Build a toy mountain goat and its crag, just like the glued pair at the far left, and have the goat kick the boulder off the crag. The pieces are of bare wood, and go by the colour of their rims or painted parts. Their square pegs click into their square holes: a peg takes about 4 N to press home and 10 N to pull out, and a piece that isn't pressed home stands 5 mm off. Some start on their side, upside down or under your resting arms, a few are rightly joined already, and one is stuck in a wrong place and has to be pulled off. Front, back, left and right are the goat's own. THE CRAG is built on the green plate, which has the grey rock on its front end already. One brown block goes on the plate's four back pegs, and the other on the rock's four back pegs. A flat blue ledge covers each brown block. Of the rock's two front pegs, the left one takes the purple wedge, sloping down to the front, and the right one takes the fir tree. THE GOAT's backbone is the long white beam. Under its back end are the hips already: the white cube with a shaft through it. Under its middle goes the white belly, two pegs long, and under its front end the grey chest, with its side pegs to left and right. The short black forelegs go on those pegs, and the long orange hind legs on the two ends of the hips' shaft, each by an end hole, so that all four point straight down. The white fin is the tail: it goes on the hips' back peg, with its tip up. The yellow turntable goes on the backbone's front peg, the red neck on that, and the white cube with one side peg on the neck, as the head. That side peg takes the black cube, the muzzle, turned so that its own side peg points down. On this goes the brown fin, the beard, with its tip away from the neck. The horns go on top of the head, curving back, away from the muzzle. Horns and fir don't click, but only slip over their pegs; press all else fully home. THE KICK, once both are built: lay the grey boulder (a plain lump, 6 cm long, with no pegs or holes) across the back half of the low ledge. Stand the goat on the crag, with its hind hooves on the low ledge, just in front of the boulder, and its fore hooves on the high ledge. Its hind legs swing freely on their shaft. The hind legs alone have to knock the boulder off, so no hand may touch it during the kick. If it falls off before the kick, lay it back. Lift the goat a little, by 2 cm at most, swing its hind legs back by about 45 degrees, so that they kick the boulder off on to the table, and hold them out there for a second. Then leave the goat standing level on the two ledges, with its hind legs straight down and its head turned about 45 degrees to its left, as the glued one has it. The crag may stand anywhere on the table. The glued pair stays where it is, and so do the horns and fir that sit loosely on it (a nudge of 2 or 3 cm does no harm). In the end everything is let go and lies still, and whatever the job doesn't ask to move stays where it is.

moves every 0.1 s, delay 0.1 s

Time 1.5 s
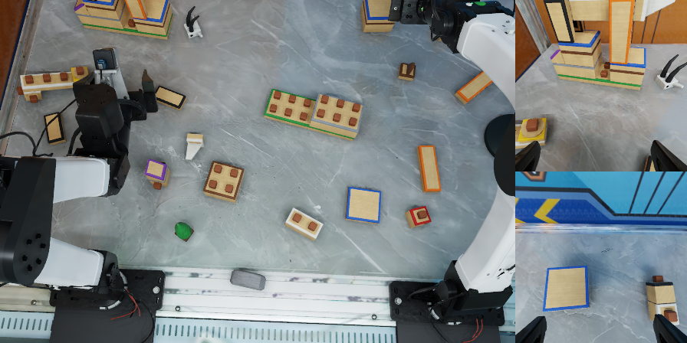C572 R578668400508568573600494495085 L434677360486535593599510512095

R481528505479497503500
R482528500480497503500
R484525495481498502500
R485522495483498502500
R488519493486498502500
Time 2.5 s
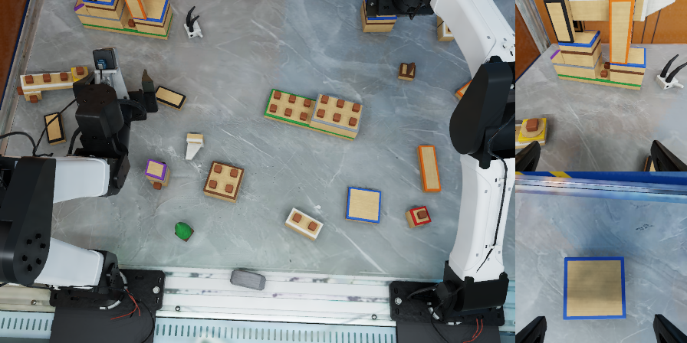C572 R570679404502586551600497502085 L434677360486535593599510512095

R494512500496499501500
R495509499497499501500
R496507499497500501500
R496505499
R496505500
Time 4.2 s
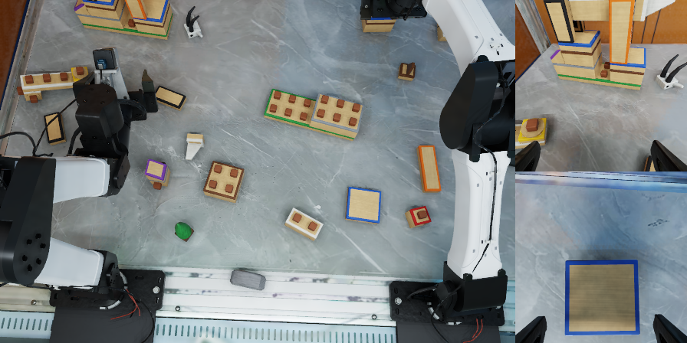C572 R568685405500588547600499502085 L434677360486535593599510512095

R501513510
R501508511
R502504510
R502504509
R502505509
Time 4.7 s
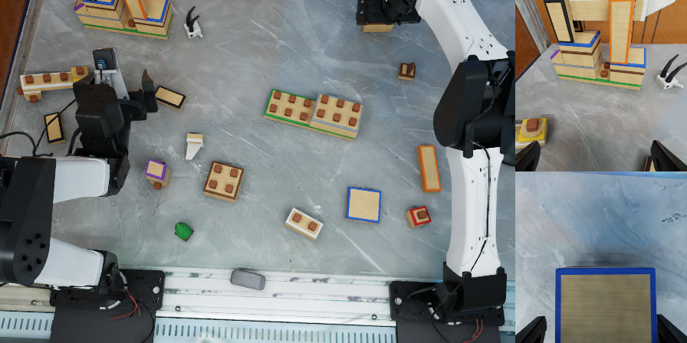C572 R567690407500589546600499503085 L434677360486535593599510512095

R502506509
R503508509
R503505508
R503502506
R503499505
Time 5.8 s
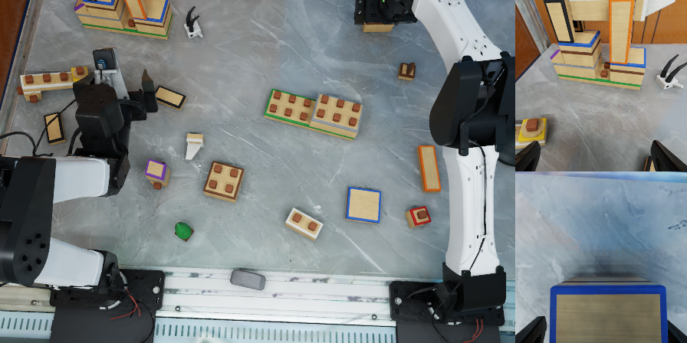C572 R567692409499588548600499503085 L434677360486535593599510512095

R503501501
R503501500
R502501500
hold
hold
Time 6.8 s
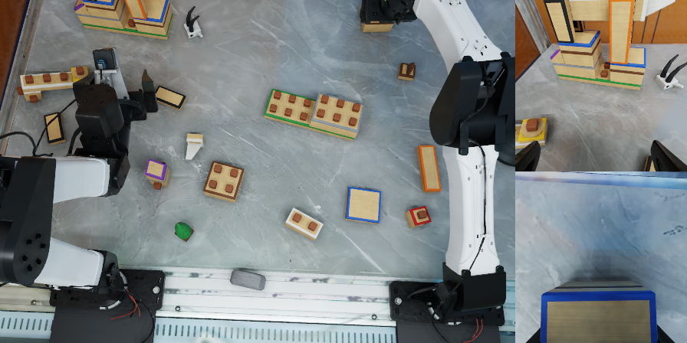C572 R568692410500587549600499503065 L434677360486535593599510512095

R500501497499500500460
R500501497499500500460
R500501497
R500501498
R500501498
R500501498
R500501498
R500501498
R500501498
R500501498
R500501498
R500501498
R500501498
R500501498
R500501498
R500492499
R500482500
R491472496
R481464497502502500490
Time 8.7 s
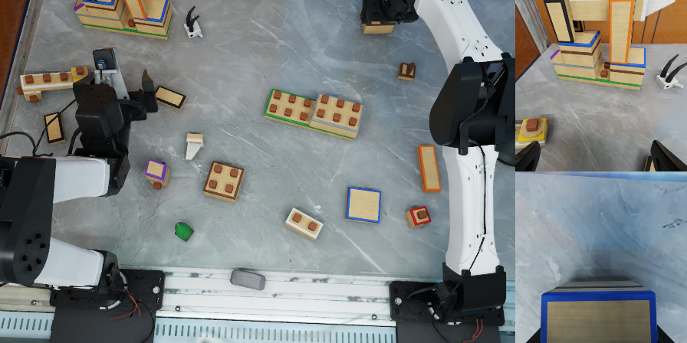C572 R568690408500589545600499503065 L434677360486535593599510512095

R469467492502503501490
R461468488503504501490
R455469486504505501490
R468468493506505501490
R473459495508506501490
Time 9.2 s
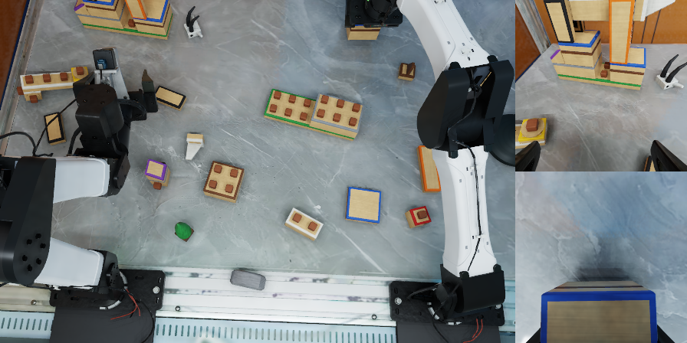C572 R554689400500593537600499501065 L434677360486535593599510512095

R474455494509507501490
R473454490509509500490
R479458494509507500490
R473460491509506501490
R472462488509507501490
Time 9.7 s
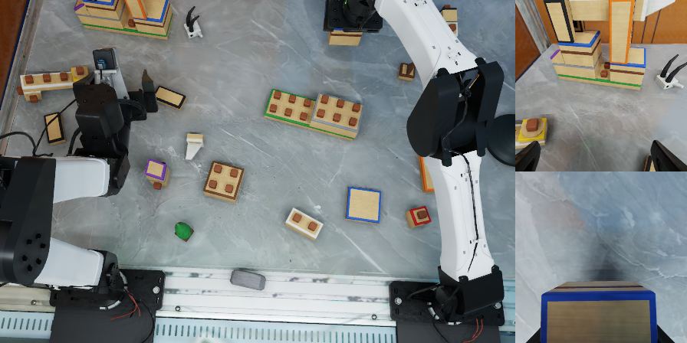C572 R544683394503593537600499495065 L434677360486535593599510512095

R470461483508508500490
R478461492509507501490
R476462490510506501490
R477465486510507501490
R474466481510508501490
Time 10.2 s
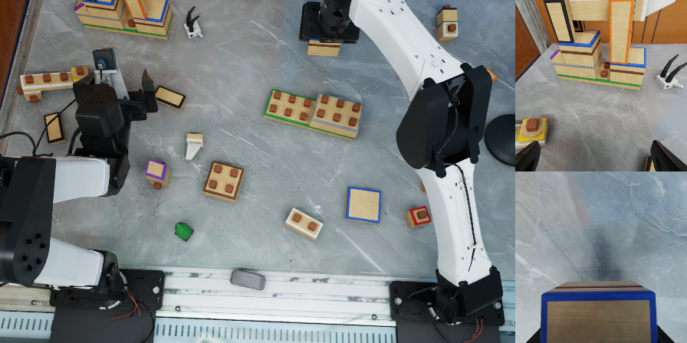C572 R534681384506594534599497490065 L434677360486535593599510512095

R481465492511507501490
R477468490512507502490
R477472486512508502490
R475475479512508501490
R481472491513507502490
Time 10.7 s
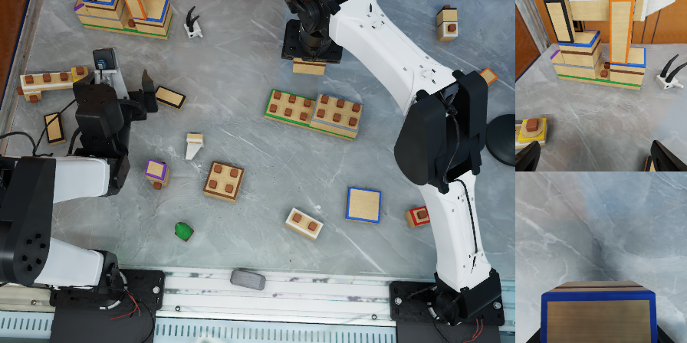C572 R526680372511594533599494484065 L434677360486535593599510512095

R478471490514507503490
R480473488515508504490
R480476480515509503490
R484474491514507504490
R481475492515506505490
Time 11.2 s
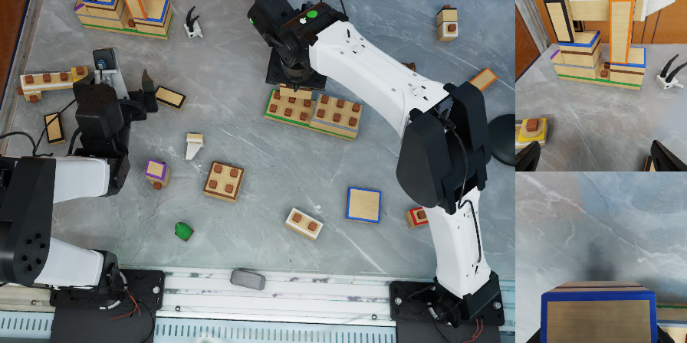C572 R519681359515593535598492479065 L434677360486535593599510512095

R484477495515506505490
R489479493514506504490
R489478497514506504490
R488476502514505505490
R489479506513504505490
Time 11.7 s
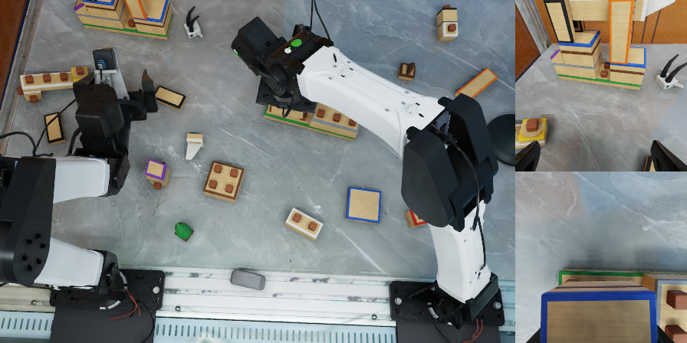C572 R517683351516591537597493475065 L434677360486535593599510512095

R491481510512503504490
R492484513512503504490
R492484513511502504490
R491485512511501504490
R491486512511501503490
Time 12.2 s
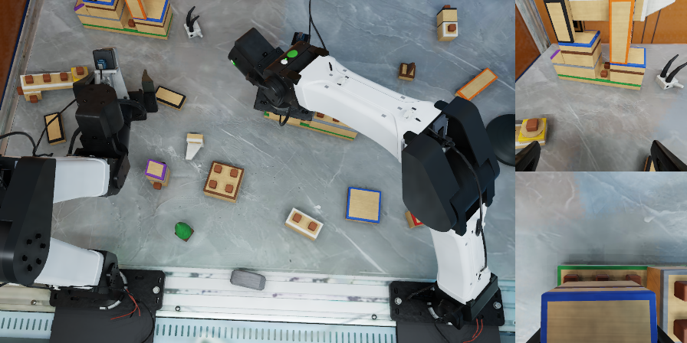C572 R516685350516591539596494473065 L434677360486535593599510512095

R491487511510501503490
R491486511510501503490
R492486511509501503490
R492486511508501503490
R492486510508500503490
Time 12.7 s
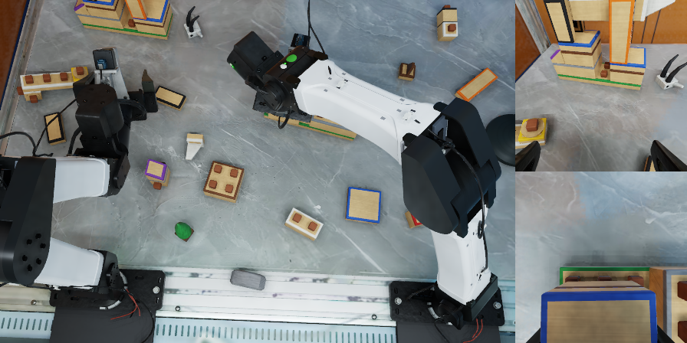C572 R516685350516590541596495472065 L434677360486535593599510512095

R493486510507500503490
R493486509507500502490
R495486508506500502490
R496487506505500501490
R497489505503500502490
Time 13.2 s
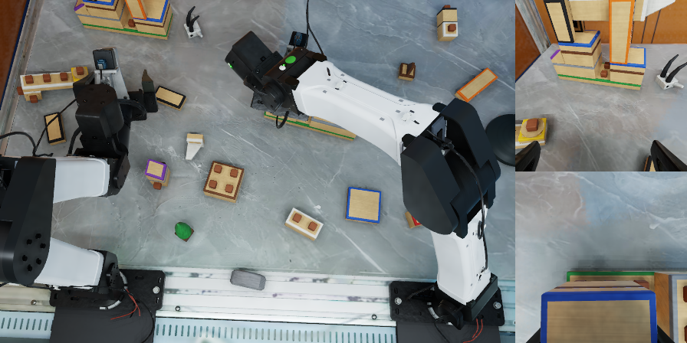C572 R515684352515588545596497472065 L434677360486535593599510512095

R498491504
R498493503
R499496502
hold
hold
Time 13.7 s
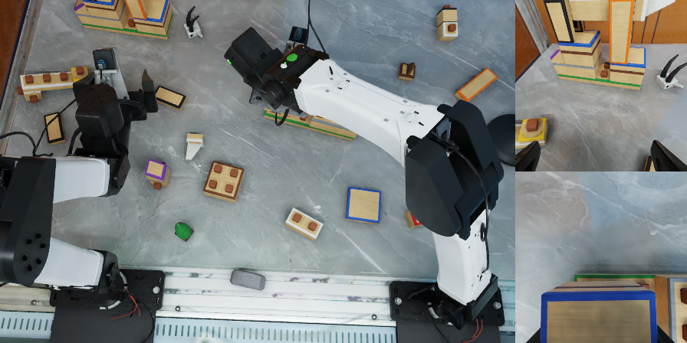C572 R514682353514587547596499472065 L434677360486535593599510512095

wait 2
R500503501500501500490
R501505503
R502507504499502500490
R502508504
R501511503
R502516502
R503516501
R503516501
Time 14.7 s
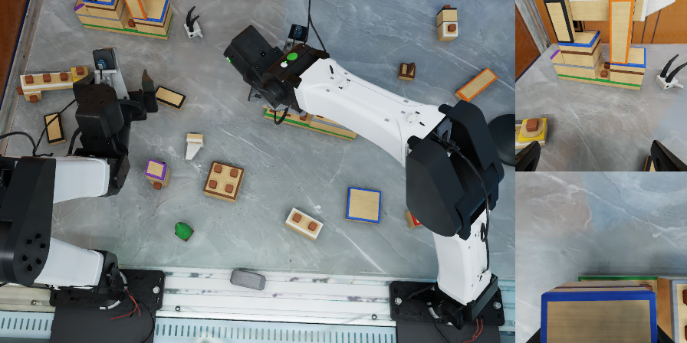C572 R513681354513587548596501472065 L434677360486535593599510512095

R504517500497502499490
R505517500497502498490
R505517499497502498490
R505517499497502498490
R505517499497501498490
R505516499497501498490
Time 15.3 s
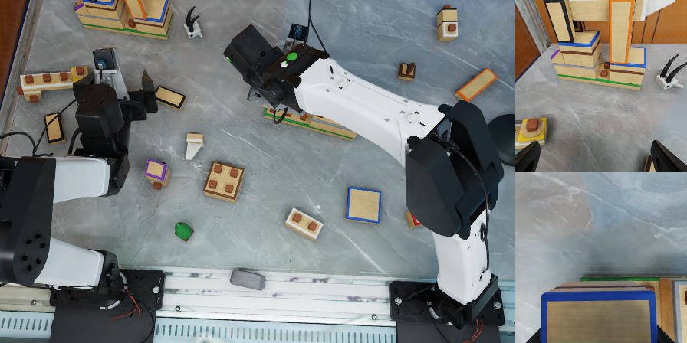C572 R513681354513587548596502471065 L434677360486535593599510512095

R504513498497501498490
R502509497
R501504497
R500501498
R500500498
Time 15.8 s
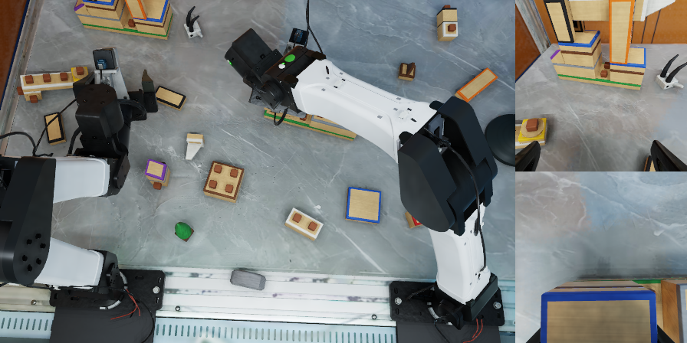C572 R514685354515587547595500470065 L434677360486535593599510512095

hold
hold
hold
hold
hold
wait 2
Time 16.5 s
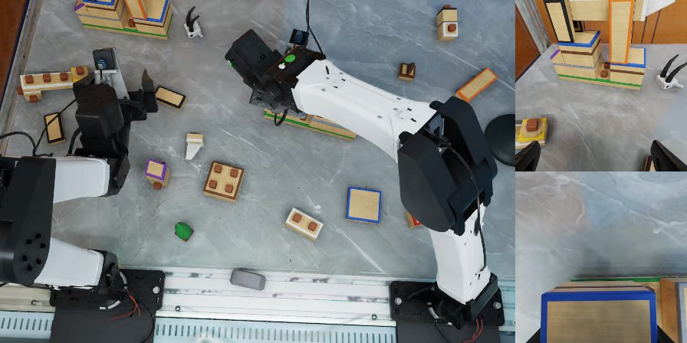C572 R514685354515588546595499470065 L434677360486535593599510512095

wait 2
R499498501501500501490
R499499501
R499500501
R498502500
R498503500
R499505500
R499506499
R499505499
R499504500
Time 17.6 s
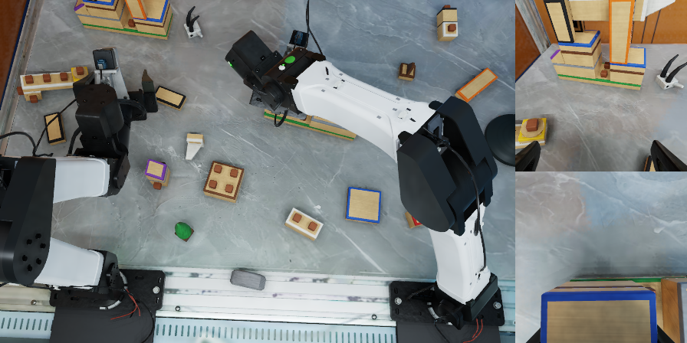C572 R514686354515588546595499470065 L434677360486535593599510512095

R499503500
R499503499
R499502499
hold
hold
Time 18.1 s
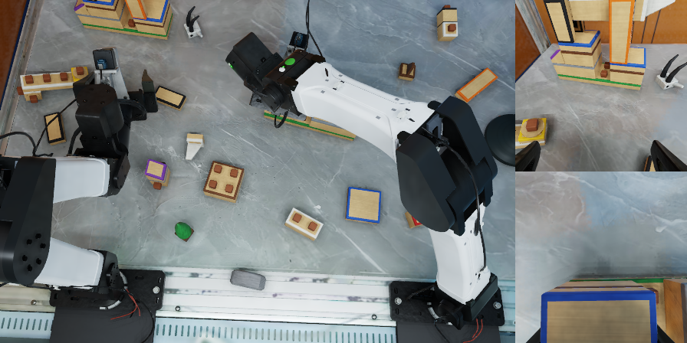C572 R514687354515588546595500470065 L434677360486535593599510512095

hold
R503511494496499498490
R506522488493499497490
R508532482489498495490
R510541476486498494490
R515552468481498492490
R520563459476498490490
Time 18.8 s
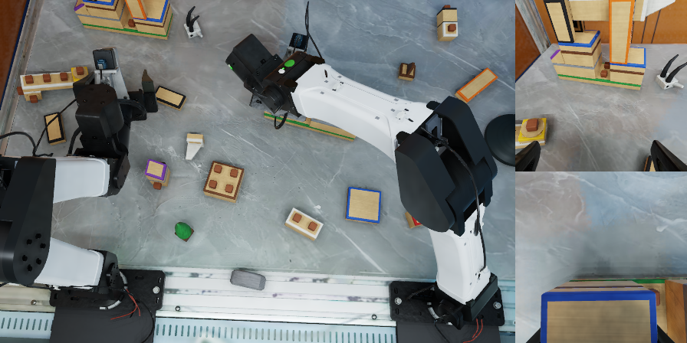C572 R514687354515587547595500470065 L434677360486535593599510512095

R519561460476498490490
R518560460476498491490
R519560461476498491490
R519560461476498490490
R518560460476498490490
R518559460476498490490
R518559460476498491490
R519559461476498491490
R519560461476498490490
R518559460476498490490
R518559460476498490490
R519559460476498490490
R519559461476498490490
R500500500500500500490
hold
R500503499
R500505497
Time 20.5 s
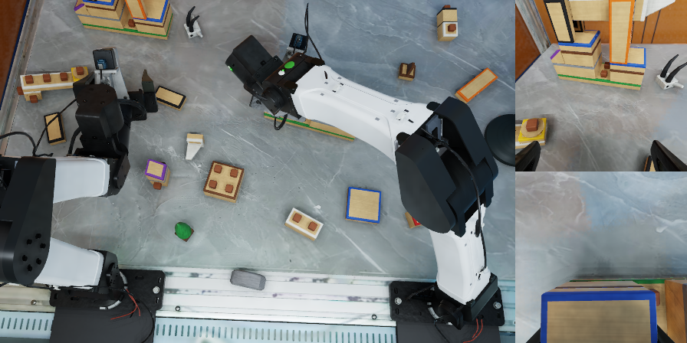C572 R514687354515587547595500470065 L434677360486535593599510512095

R500505497
R504518489493499498490
R507531482488499496490
R510544474483498494490
R511544474483498494490
R515555465479498492490
R519565457474498490490
R519565457474498490490
R519564458474498490490
R519563458474498490490
R519563458474498490490
R519562458474498490490
R519562457474498491490
R519561457474498491490
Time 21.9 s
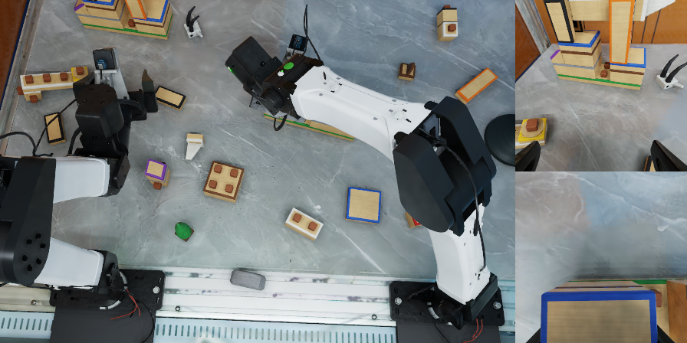C572 R514688354515587547595499470065 L434677360486535593599510512095

R519559458475498491490
R519559458475498491490
R519559458475498491490
R519559458475498491490
R519559458475498491490
R519559458475498491490
R500500500500500500490
hold
R500502499
R501503497
R501495497 L501502502497502503500
R501486497 L503503504493505506500
R502473497497498499490 L505505505489508510500
R502460498497497499490 L507504506486510513500
R502461497496490498490 L507503504484512515500
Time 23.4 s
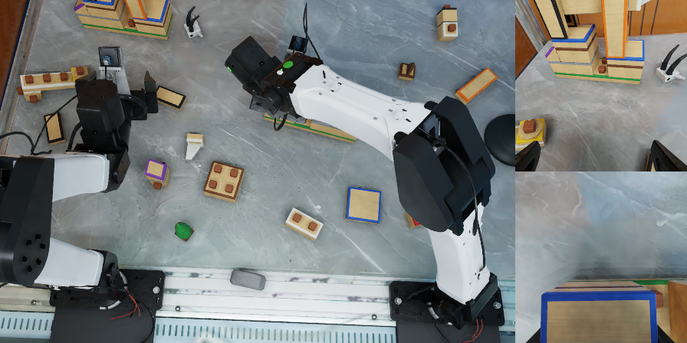C572 R514687352515589543595498470065 L435678361487540591598518506095

R502467496496483498490 L507505501483514515500
R504476492494477497490 L508506497482515515460
R505477491494475498490 L508508494481515515460
R504477491495473499490 L507506491481516515476
R503478491496472500490 L507503490481517514500
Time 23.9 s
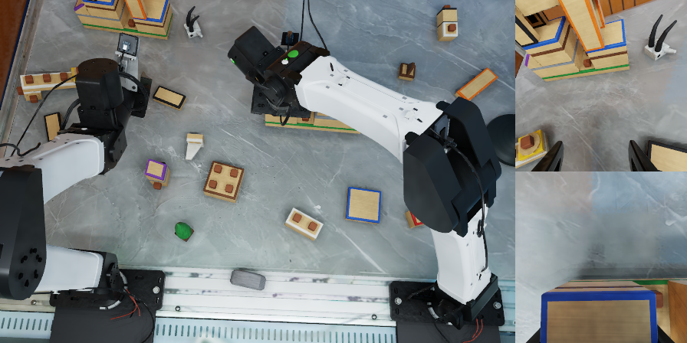C572 R514685349508593536600494493065 L438678362493555583593535485054

R501479491497471501490 L507501487481517513500
R499479491498471502490 L507500485481518513500
R497478493499471503490 L507499481481518512500
R496477493500471504490 L507498477481519511500
R495477494500470505490 L507496474482519510500
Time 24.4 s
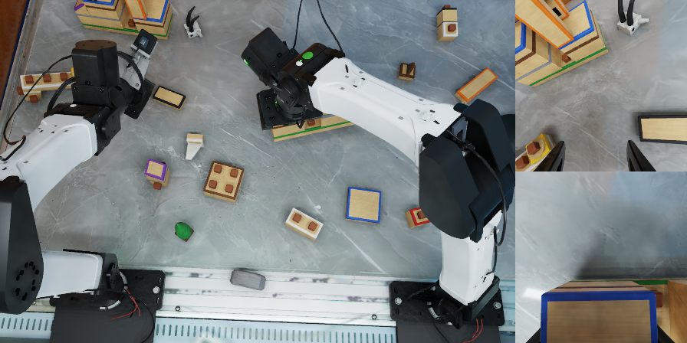C572 R514686343499596527596494526065 L440677359499569572580544460053

R496477493501470506490 L507494472482520510500
R495477493502470507490 L508496470482521509500
R495476493503470507490 L508497468481521508500
R494475493503470508490 L508501466481521507500
R493475494504470509490 L508502464482522506500
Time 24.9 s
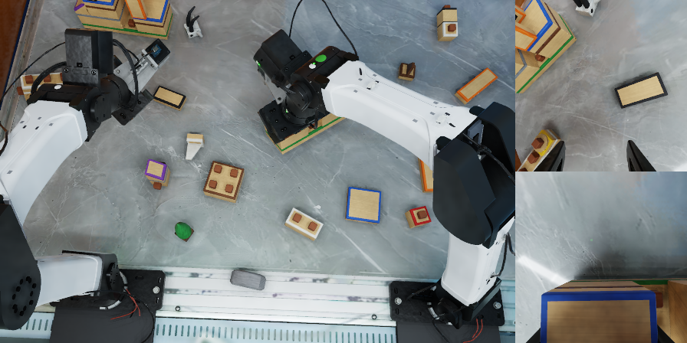C572 R514686337488598518582500557065 L443675351504582558562543434053

R493475493505471510490 L508503463482522505500
R493475493505471511490 L508502462483522504500
R492474493506470512490 L508499463483523503500
R491474493506470513490 L509498462484523502500
R490475491507470513490 L509496460484524501500
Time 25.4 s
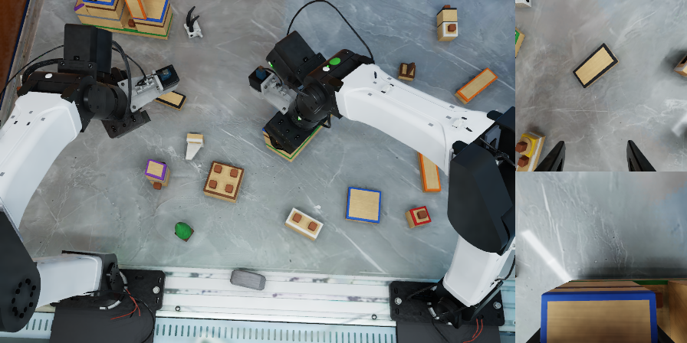C572 R515685333477597511560505580065 L444676340510591540539533414053

R490475490507470514490 L510495458484524500500
R489474490508470515490 L510493457483524498500
R489474490508470516490 L511490456484524497500
R489474490509470516490 L511489454483524496500
R489474490510470517490 L512488452483524495500
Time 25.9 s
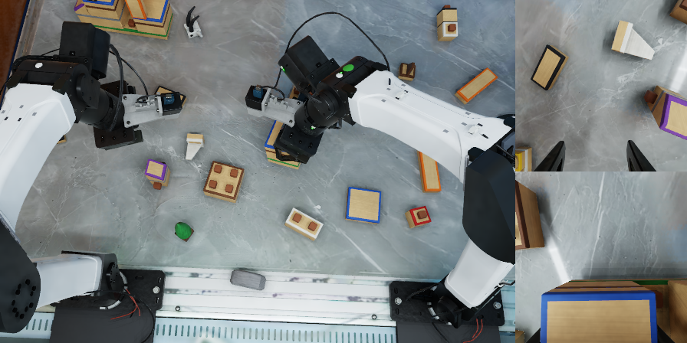C572 R514684327466594503531508595065 L446674328516596521513519403053

R489483493510475516490 L512489455484521494500
R489490497509479515490 L511490459486518494500
R488495500508484514490 L510492464488515494500
R488492502507488512490 L509492471490511495500
R489494501504491511490 L509496478493507495500
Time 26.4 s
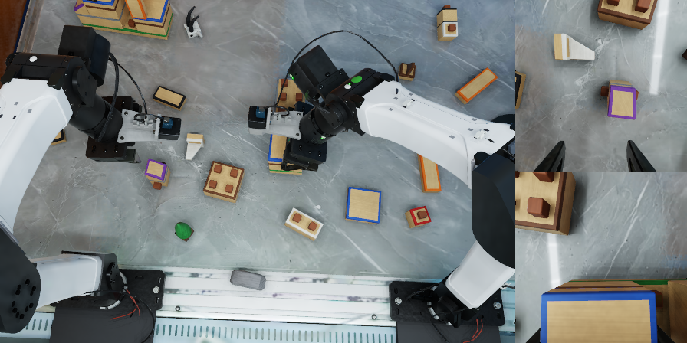C572 R514687324458591502510502599065 L448672318521598505493507400053

R490494499502494509490 L508499483494504496500
R491496499501495509490 L508501485495503496500
R492497499501496508490 L508504485495502496500
R492499498500496507490 L508506485495502496500
R493501497499497506490 L508507486495502496500
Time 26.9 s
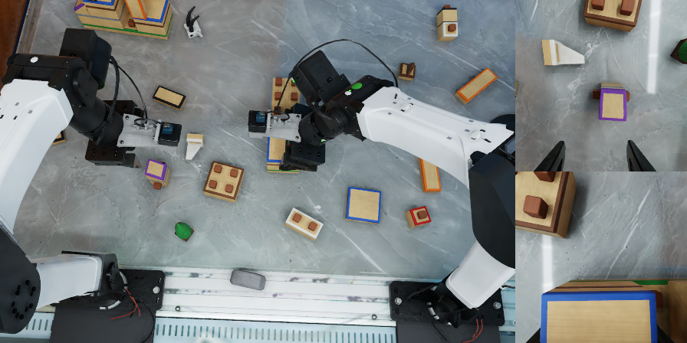C572 R513688325455589503507499600065 L449674317522597503490505401053

R494502497499497505490 L508506488496502497500
R495502497499497505490 L507503488496502497500
R496502497499497504490 L507502488496501497500
R496502496499497503490 L505500488495501497500
R497501496499498502490 L505500488495501497500
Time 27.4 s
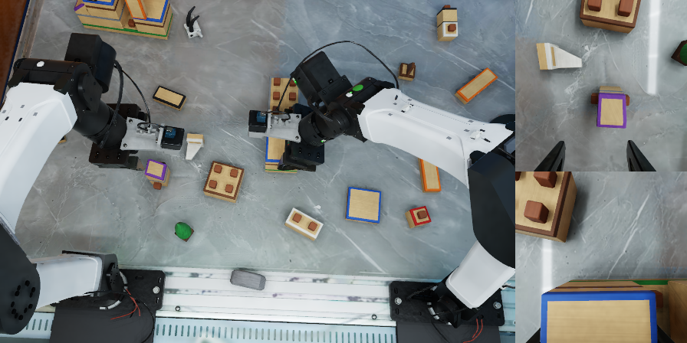C572 R512688325453588503506499600065 L450675317523597503489506401053

R497501496499498502490 L505500487495501497500
R498502497499498502490 L505500487495501497500
R498501497499498502490 L504500488495501497500
R498501497499498502490 L503500489496500498500
R498501497499498502490 L502500492497500499500
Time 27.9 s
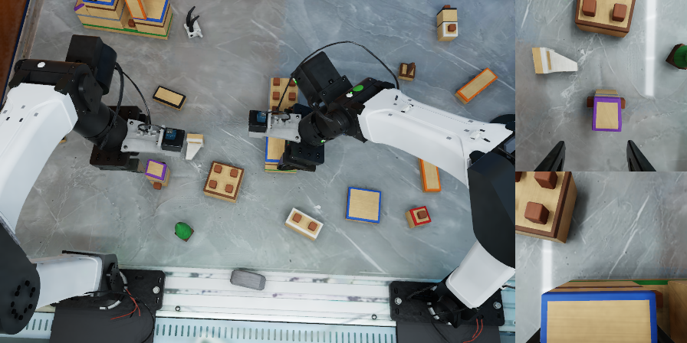C572 R512688325452588503506499600065 L451675315525597500488503401053

R498501497 L501500495
R499501497
R499501497
R500501497
R500501497
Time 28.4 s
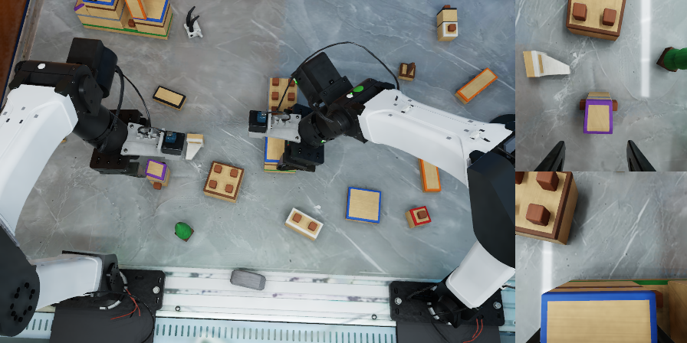C572 R512688325451587503506499600065 L451675313525597499488502401053

R500501497
R500501497
R500501498
R500501498
R500501498
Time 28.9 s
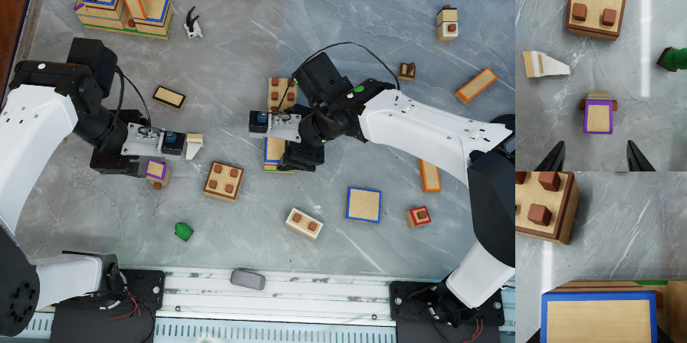C572 R512688325450587503505500600065 L451675313525597499488502401053

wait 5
R501501498
R501501497498500499490
R501501497498500499518
R501501497498500499518
R501501497498500499517
R500498501
R499496503
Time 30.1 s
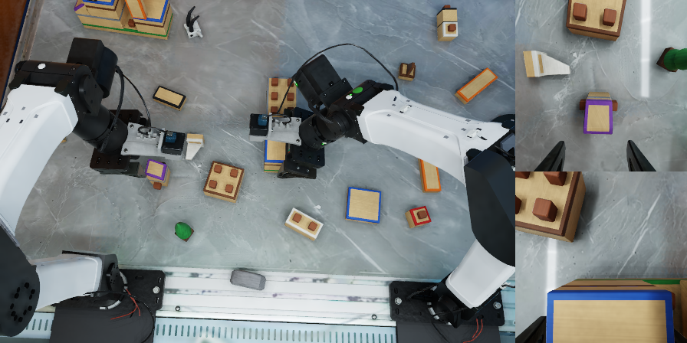C572 R512690323451587500504503600081 L451675313525597499488502401053

R499496504
R498496504
R498496504
R498496504
R498496505
R498496504
R499497504
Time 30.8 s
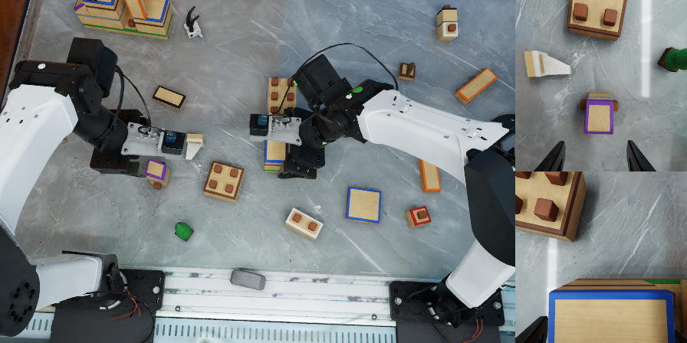C572 R512689324451587500504502600081 L451675314525597499488502401053

R500499502
hold
hold
hold
L500504500500501500500
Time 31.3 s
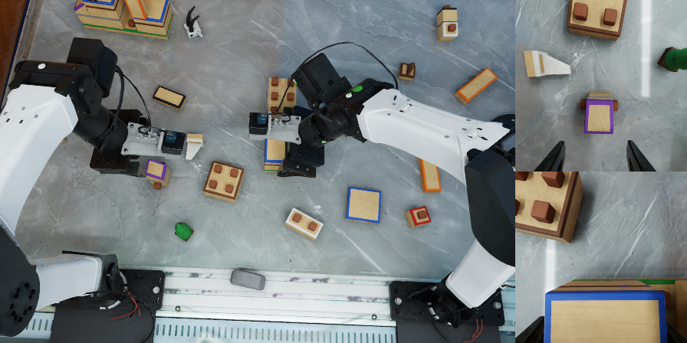C572 R512689324451587501505502600081 L451675314525597499488502401053

L501508499500502500500
L502511498500503499500
L503512498500504499500
L503512500501503499500
L504512501
L504512502
